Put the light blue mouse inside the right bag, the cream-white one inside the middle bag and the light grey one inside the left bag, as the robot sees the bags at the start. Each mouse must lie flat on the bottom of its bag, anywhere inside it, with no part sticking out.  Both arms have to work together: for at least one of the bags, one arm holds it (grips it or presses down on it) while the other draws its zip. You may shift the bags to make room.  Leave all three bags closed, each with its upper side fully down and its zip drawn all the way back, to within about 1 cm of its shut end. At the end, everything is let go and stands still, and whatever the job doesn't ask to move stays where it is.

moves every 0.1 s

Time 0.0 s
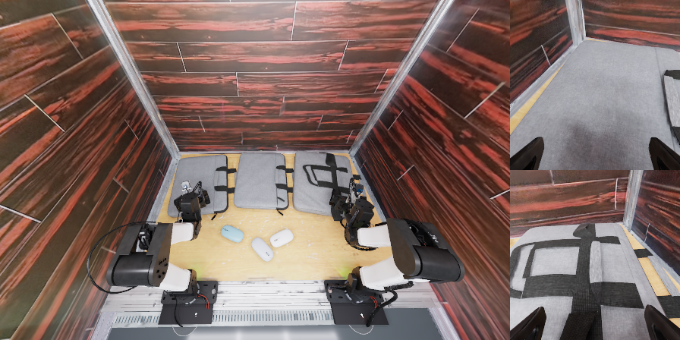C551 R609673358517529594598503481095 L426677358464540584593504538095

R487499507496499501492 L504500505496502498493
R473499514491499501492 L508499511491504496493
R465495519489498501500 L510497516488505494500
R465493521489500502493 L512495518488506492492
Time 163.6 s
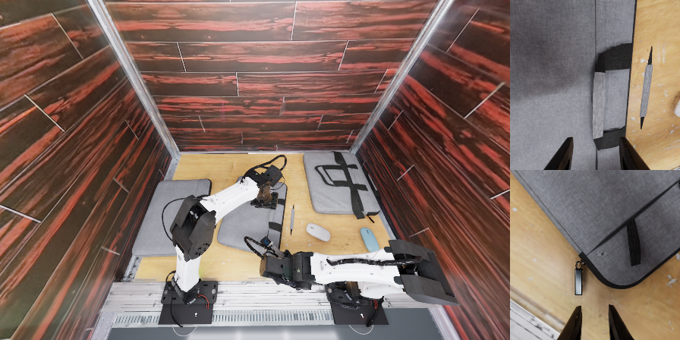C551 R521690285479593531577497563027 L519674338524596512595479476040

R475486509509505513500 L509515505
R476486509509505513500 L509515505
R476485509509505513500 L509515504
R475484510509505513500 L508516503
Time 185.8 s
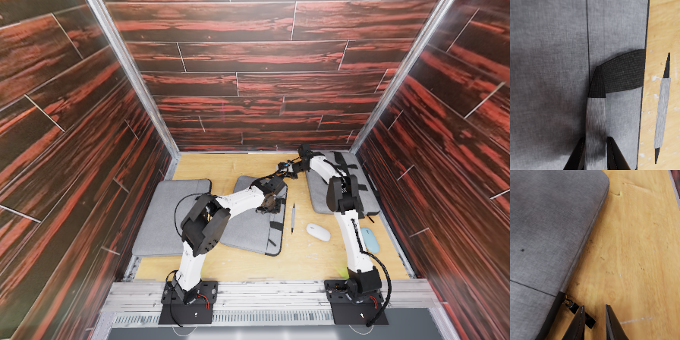C551 R535691396425566508486472595022 L525689341527595518594478476018

R514521481488503489500 L497504497
R513519486488503489500 L497504497
R512517491489502490500 L497504497
R510499495491502492500 L497504497
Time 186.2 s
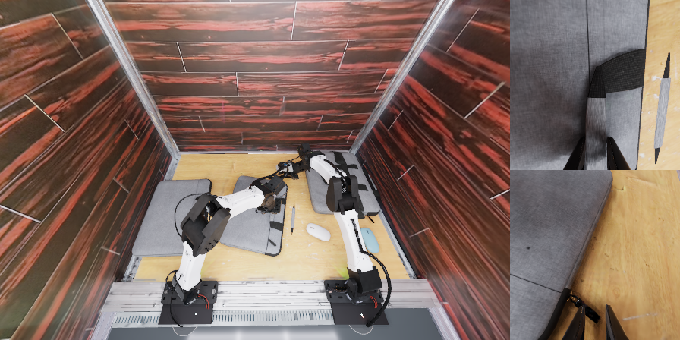C551 R536691395427568507486476596022 L525689341527595518594478476018

R509488494492502493500 L497504497
R512490484489503492500 L497504497
R515495478487506492500 L497504497
R517499476487508492500 L497504497
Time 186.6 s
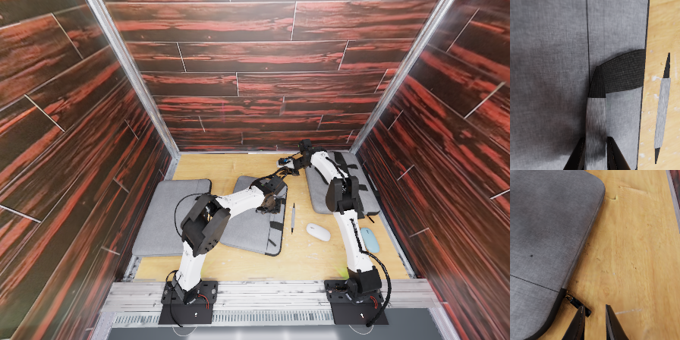C551 R537685395428569506487479597022 L525689341527595518594478476018

R517492477489509492500 L497504497
R519484480493511493500 L497504497
R522483482495513493500 L497504497
R525486480494515493500 L497504497
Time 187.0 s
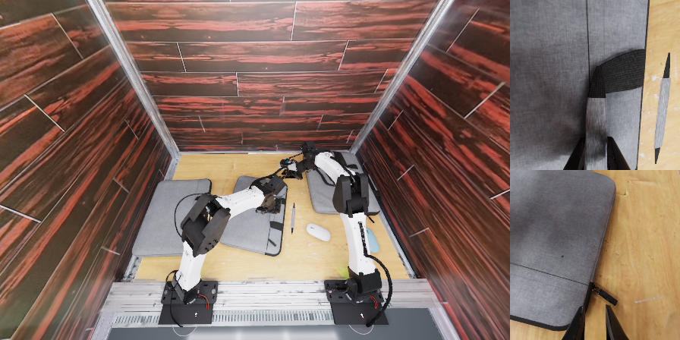C551 R540682387431572506494487599022 L525689341527595518594478476018

R525488483495515493500 L497504497
R529489479494519492500 L497504497
R533489473492522491500 L497504497
R529491477493520492500 L497504497
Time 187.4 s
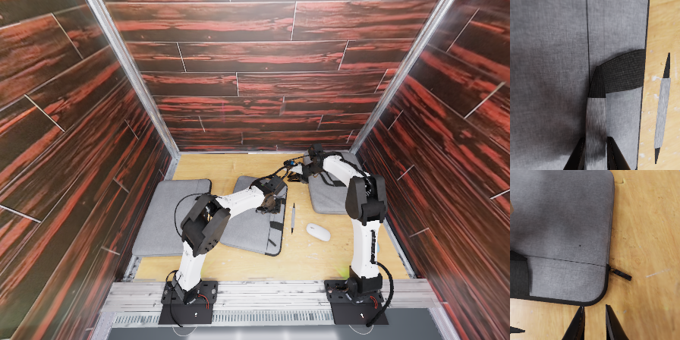C551 R547678379435575512509492599022 L525689341527595518594478476018

R531491478494521492500 L497504497
R533496476493523491500 L497504497
R530502476492520492500 L497504497
R531499476492521491500 L497504497
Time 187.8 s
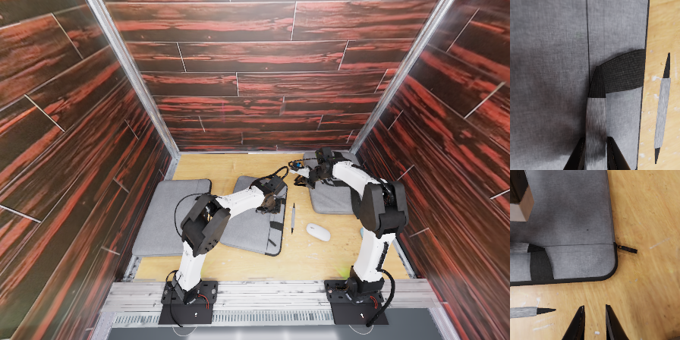C551 R553675372440578518524496597022 L525689341527595518594478476018

R532496474492523491500 L497504497
R528499475492520492500 L497504497
R528500471494517495507 L497504497
R529503468496514498507 L497504497
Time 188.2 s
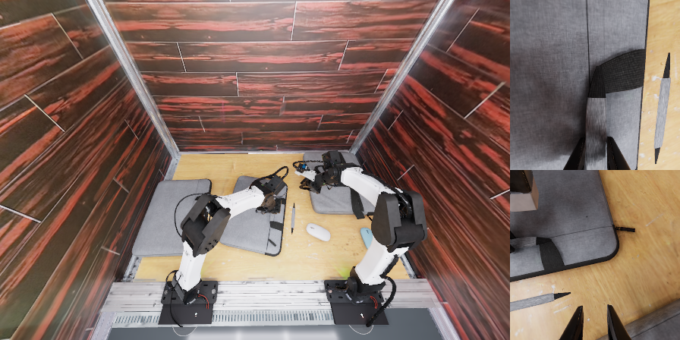C551 R559673364446580525541499591026 L525689341527595518594478476018

R529508464496513499500 L497504497
R525508466498509501508 L497504497
R519507469502505503508 L497504497
R516505467503502506511 L497504497
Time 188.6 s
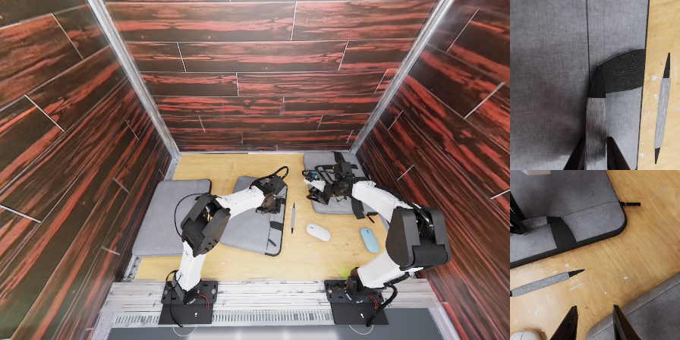C551 R567675353445578530549501587037 L525689341527595518594478476018

R514501465503501507508 L497504497
R513498463505499508518 L497504497
R512499459506498509515 L497504497
R512502455506497510507 L497504497
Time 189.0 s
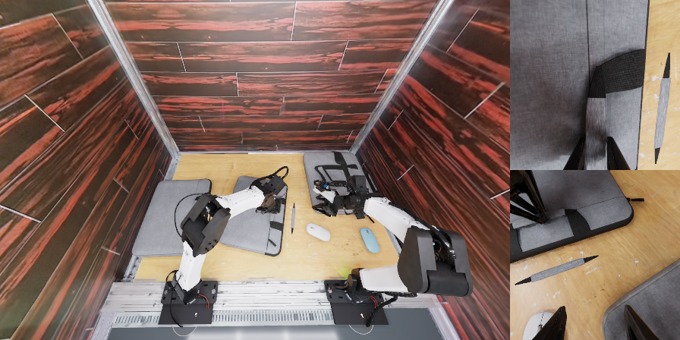C551 R571674343440572535551501586057 L525689341527595518594478476018

R508503465504497507500 L497504497
R507505466504496507514 L497504497
R508508463504496508515 L497504497
R509512455504497510508 L497504497
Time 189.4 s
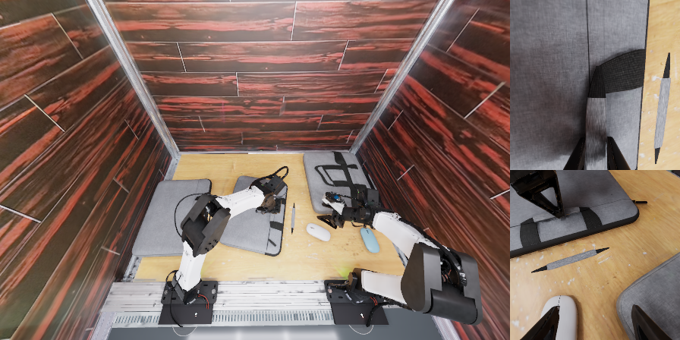C551 R575675333433563540551500586071 L525689341527595518594478476018

R506510461503497508500 L497504497
R502510465501495506506 L497504497
R500511470500495505506 L497504497
R500514470498496504500 L497504497
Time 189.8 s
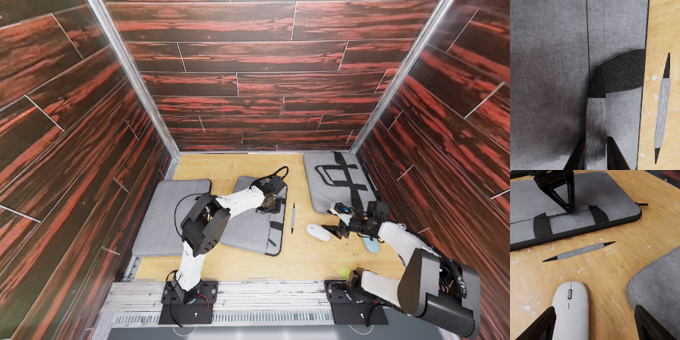C551 R579677325429555544551497586077 L525689341527595518594478476018

R499515471497497504500 L497504497
R498513474496497503500 L497504497
R497512476495497503500 L497504497
R496512477494497503500 L497504497
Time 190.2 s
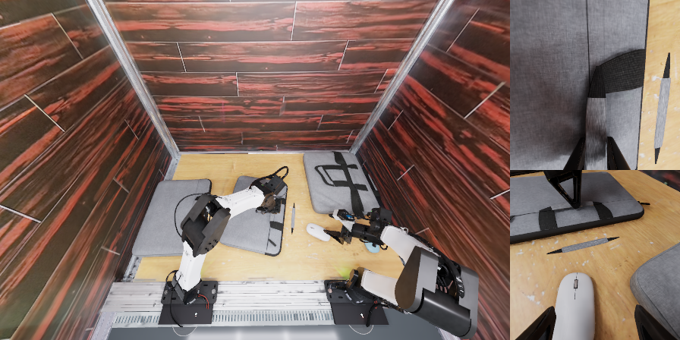C551 R581679321428553545550494586077 L525689341527595518594478476018

R496512478493498504500 L497504497
R495512478493498504500 L497504497
R495511478493498504500 L497504497
R494509480493498504500 L497504497
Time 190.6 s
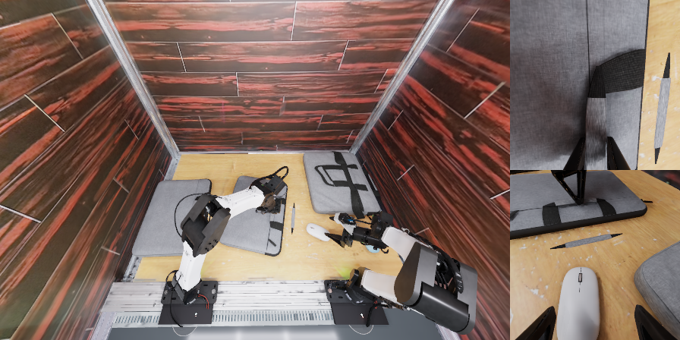C551 R582681318428552545549493587077 L525689341527595518594478476018

R494507482493498504500 L497504497
R493506484492499504500 L497504497
R493506485492499504500 L497504497
R493506485492499504500 L497504497
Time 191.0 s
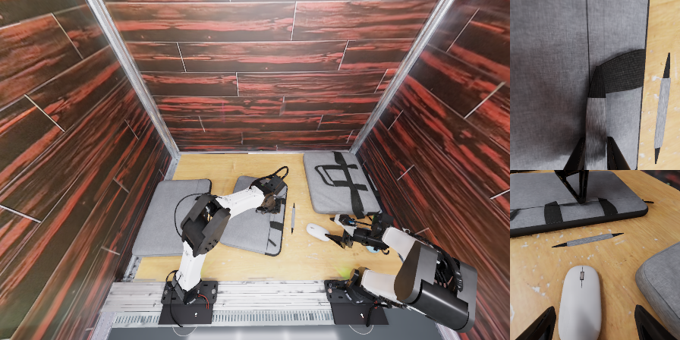C551 R582681318427552545548492587077 L525689341527595518594478476018

R493506486492499504500 L497504497
R494505487492500503500 L497504497
R495503491494500502500 L497504497
R497502494496500501500 L497504497
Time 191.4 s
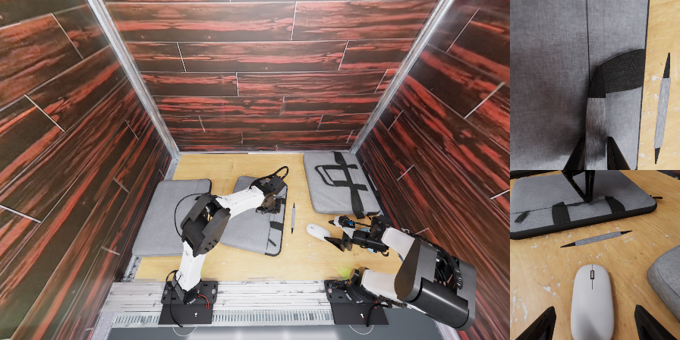C551 R581682315425552542548498588077 L525689341527595518594478476018

R499501497 L497504497
L497504497
L497504497
L497504497
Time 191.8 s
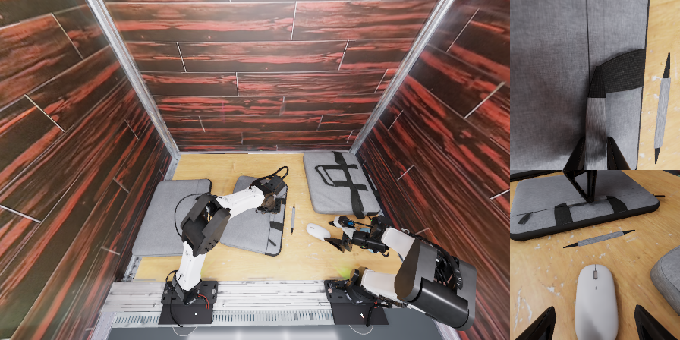C551 R580682314425552541548500588077 L525689341527595518594478476018

L497504497
L497504497
R503506500 L498495498496501501490
R504511499500499499500 L499487499494502500490
R504515499 L498476499493502495490
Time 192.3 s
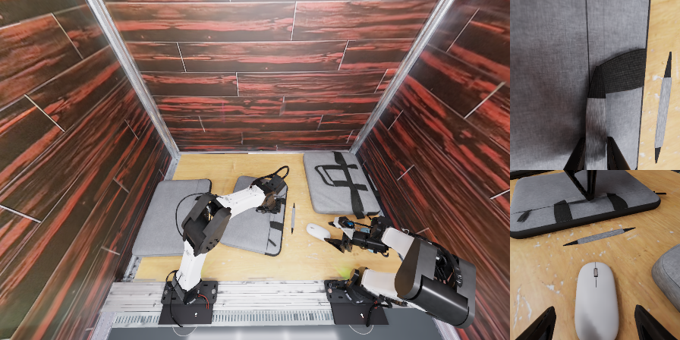C551 R581684314425552540548502588077 L525689341526595516594479475018

R505518499501497499500 L497465498493502490490
R505516500502497499500 L496456498493501484490
R505514501503498498500 L496446499494500479490
R503512502503498498500 L496439501495499475490
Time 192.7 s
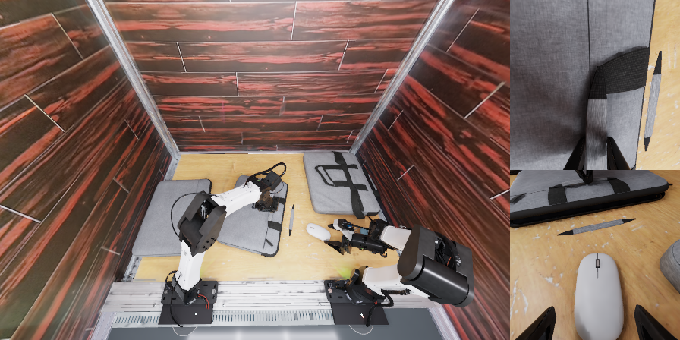C551 R581688313424552539547503588077 L522685340533594509592470473018

R502511502503499498500 L496438502495498475490
R502509502 L499448503497497480490
R502508502 L499452503497497481490
R502508502 L498455502498498482490
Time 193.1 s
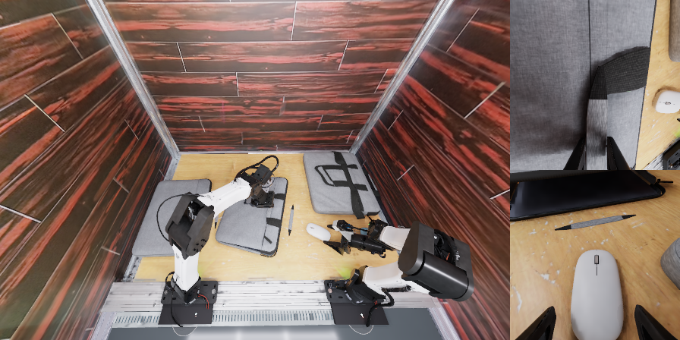C551 R582690313424552539546501589077 L521678340545589505587458475018

R501508501 L497455502498498482490
R501507500 L499460502498497484490
R501506501 L499463502498497486490
R501506501 L498465501498497487490
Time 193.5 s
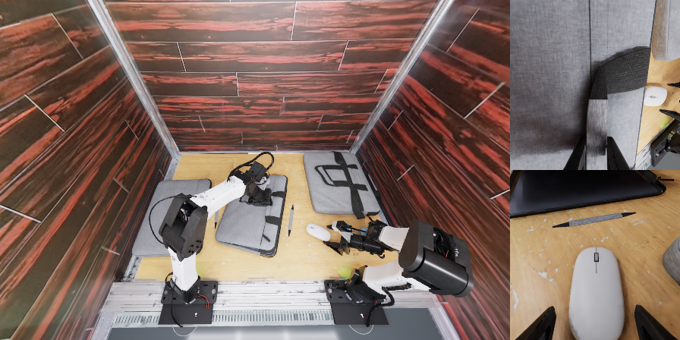C551 R582692313424553539546501589077 L519673340553585503583450476018

R501507501 L497464502498497486490
R501507501 L497464502498497486490
R501506501 L498467501499498488490
R501507501 L497469501499498488490
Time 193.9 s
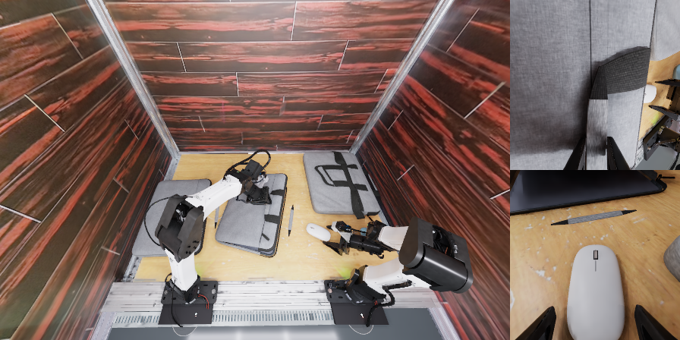C551 R582693313424553539546501589077 L518670341557582502580445477018

R501509500 L497469502499497487490
R500508500 L497471502499497488490
R501506500 L499472502499498490490
R501503501 L500475502500498492490
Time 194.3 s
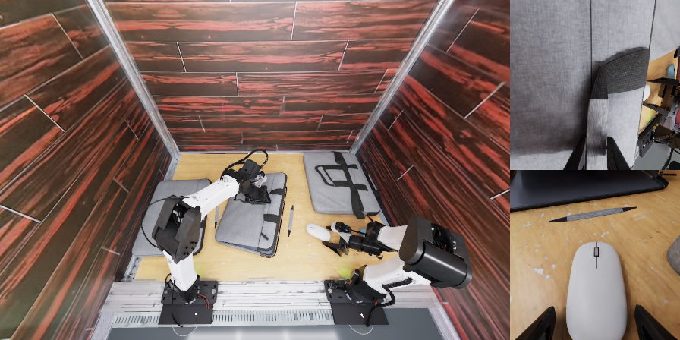C551 R582695313424553539546501589077 L517669341560580502578441477018

R501503501 L500475502500498492490
R501503500 L500475502500498492490
R501503500 L500475502500498492490
R500502500 L501477502500498493490
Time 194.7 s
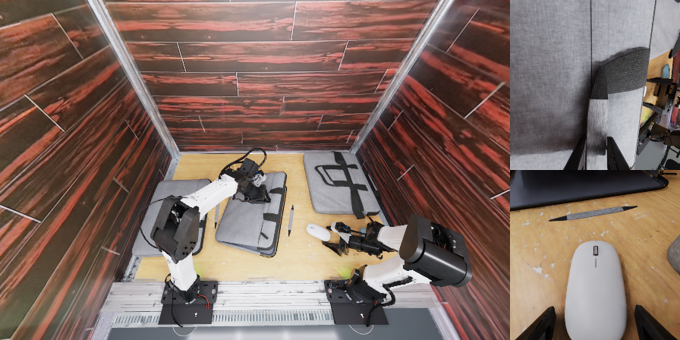C551 R582695313424552539546501589077 L517667341563578501576438479018

L502481501500498495490
L503486500501499497490
L502489501
L502493501
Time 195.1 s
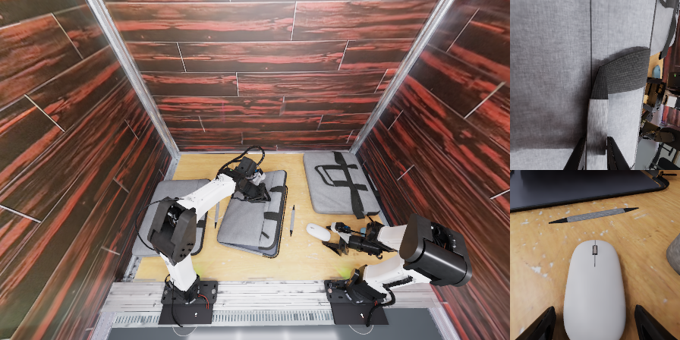C551 R582695313425553539546500589077 L517664341566575501574436480018

L501495502
L501496503
L501497503
L501497503
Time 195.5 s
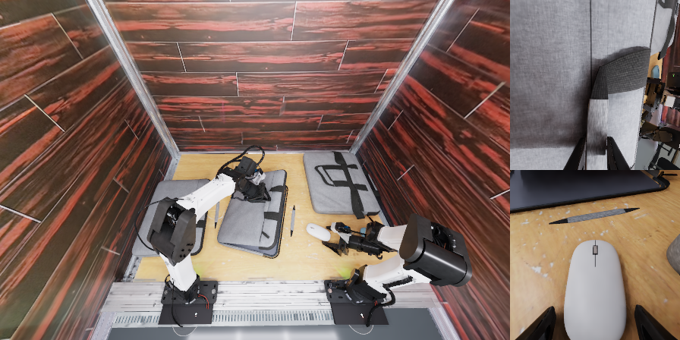C551 R582695313425553539546500589077 L517663341566575501574436481018

L500498503
L500498503
L500499503
L501499503
L500499503
L500499503
L500500503
L500500502
L500500502
L500500502
L500500502
L500500502
L500500502
R500500500500500500495 L500500502
R500500500500500500495 L500500502
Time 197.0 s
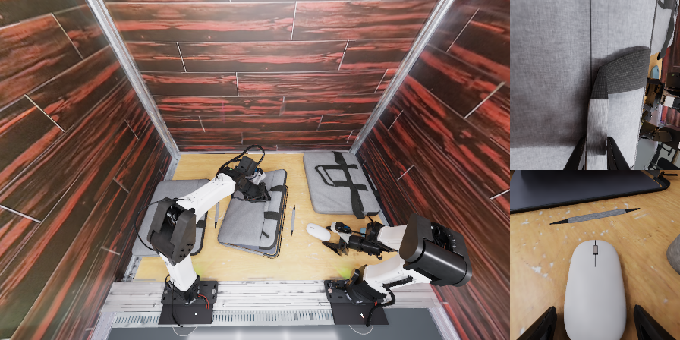C551 R582695313425553539546500589075 L517663341566575501574436481018

R500500500500500500490 L500500502
R500500500500500500490 L500500502
R500500500500500500490
R500500500500500500490
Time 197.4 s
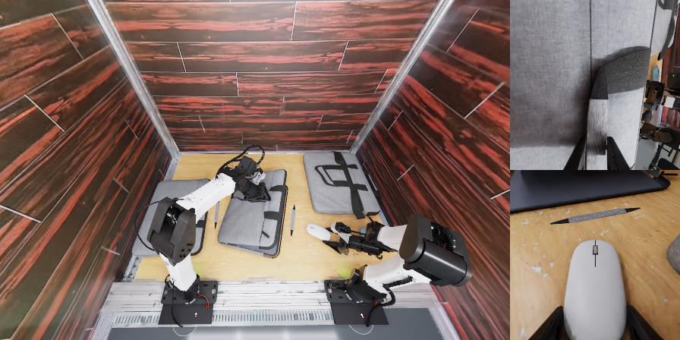C551 R582695313425553539546500589059 L517663341566575502574436481018

R500500500500500500490
R500500500500500500490
R500500500500500500490
R500500500500500500495
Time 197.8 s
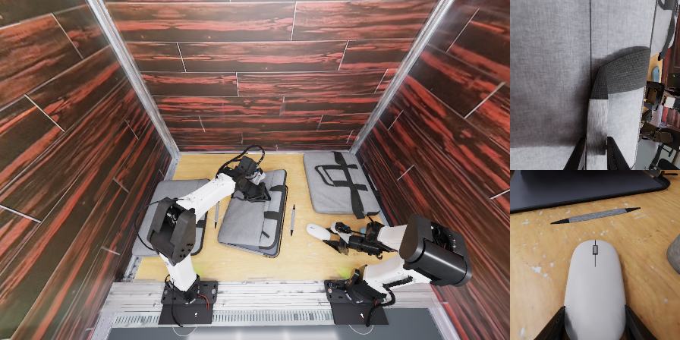C551 R582695313425553539546500589055 L517663341566575502574436481018

R500500500500500500495
R500500500500500500495
R500500500500500500505
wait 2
R500482500
R499463500
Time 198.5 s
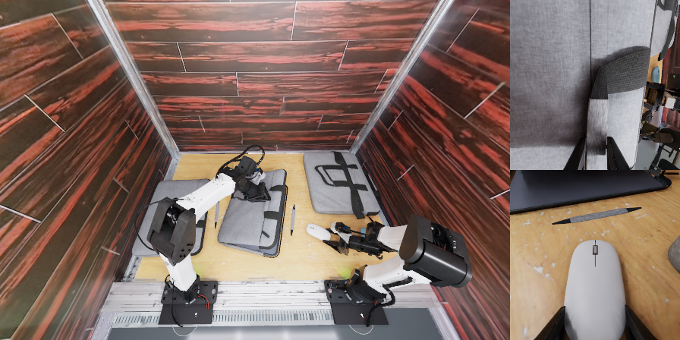C551 R582695313424553539546501589055 L517663341566575502574436481018

R485461503502495503500
R470468506502491508500
R468483502498492511500
R466488505499492513500
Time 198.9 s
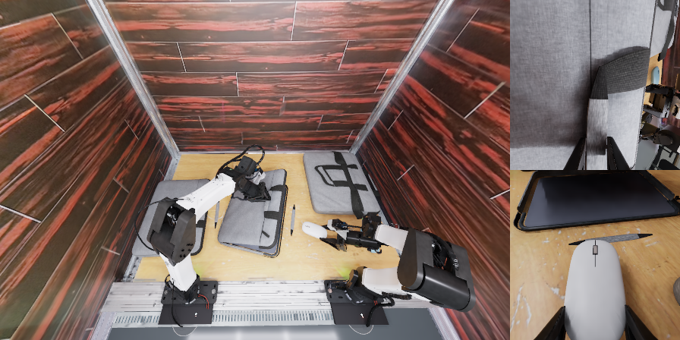C551 R575687313420551532536499593055 L517663341566575502574436480018

R464489510503492514500
R458490512504490514500
R456490515505491515500
R457490519506493514500
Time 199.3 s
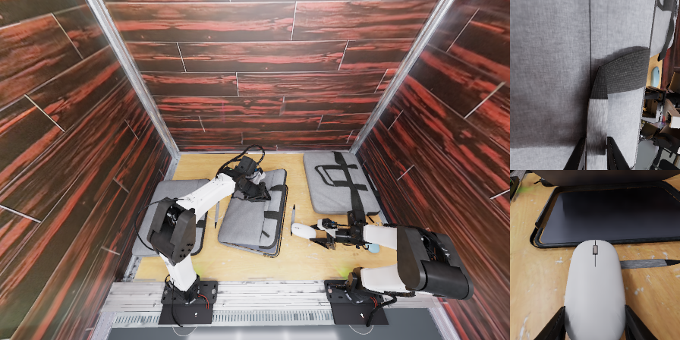C551 R563687313413545521525503597055 L517663341566575502574436480018

R463489520507495513500
R464490523507498510500
R462491525507500508500
R467491523507501506500
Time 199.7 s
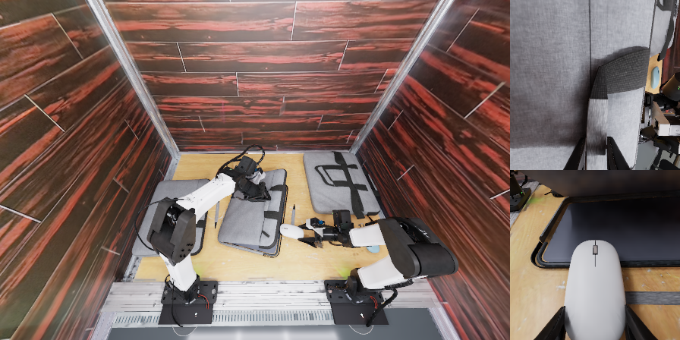C551 R549690314409538513517507598055 L517663341566575502574436480018

R466492526507504505500
R464491530508505504500
R472490526508504504500
R470487526509505504500
